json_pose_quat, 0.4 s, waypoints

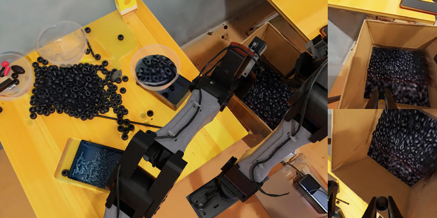R 141 -499 73, 37 24 -90, -73 -53 -44, 17. L 230 -411 76, 18 -75 -64, -97 -25 1, 12. Camera 15 -12 810, 30 -19 -93, -54 -84 0
{"right": {"position": [0.141, -0.499, 0.073], "rotation": [0.198, -0.867, 0.444, -0.111], "gripper": 0.017}, "left": {"position": [0.230, -0.411, 0.076], "rotation": [0.267, 0.716, -0.553, 0.333], "gripper": 0.012}}

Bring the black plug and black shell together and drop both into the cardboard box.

{"right": {"position": [0.128, -0.520, 0.055], "rotation": [0.149, -0.855, 0.485, -0.109], "gripper": 0.014}, "left": {"position": [0.235, -0.427, 0.071], "rotation": [0.245, 0.737, -0.525, 0.348], "gripper": 0.008}}
